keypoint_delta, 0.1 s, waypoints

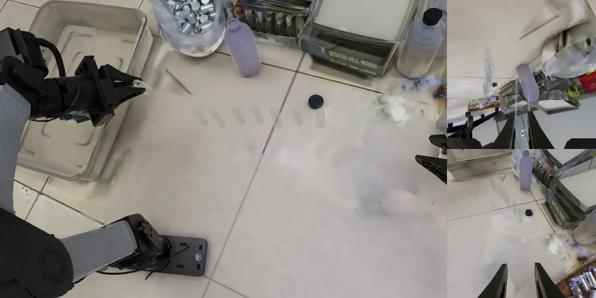R 151 541 162, -66 51 56, 65 1 76, 33. L -303 528 319, 56 72 42, -30 -30 91, 16. Camera 696, -25 91 32, 97 26 0

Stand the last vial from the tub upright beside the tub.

R500501500500499500499498500 L527574499504517469505494499
